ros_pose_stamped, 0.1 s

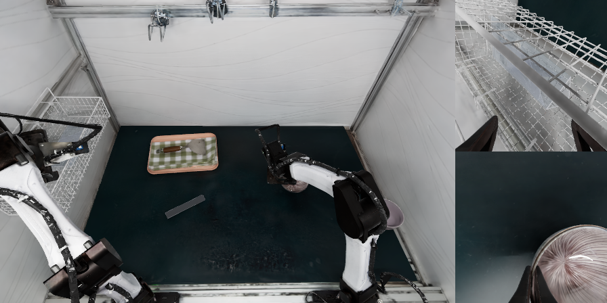R 428 -157 58, 45 -18 -87, -13 -98 13, 5. L 276 519 385, 62 27 -73, -70 -22 -68, 79. Camera -129 61 886, 64 -1 -77, -1 -100 0
right_pose: {position: {x: 0.4278, y: -0.1568, z: 0.0583}, orientation: {x: 0.967, y: -0.048, z: 0.239, w: 0.080}}
right_gripper: {position: 0.0051}
left_pose: {position: {x: 0.2762, y: 0.5185, z: 0.3848}, orientation: {x: -0.758, y: 0.540, z: -0.188, w: 0.315}}
left_gripper: {position: 0.0791}

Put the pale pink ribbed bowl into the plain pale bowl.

right_pose: {position: {x: 0.4267, y: -0.1578, z: 0.0590}, orientation: {x: 0.966, y: -0.048, z: 0.238, w: 0.085}}
right_gripper: {position: 0.0000}
left_pose: {position: {x: 0.2763, y: 0.5184, z: 0.3848}, orientation: {x: -0.758, y: 0.540, z: -0.188, w: 0.315}}
left_gripper: {position: 0.0801}
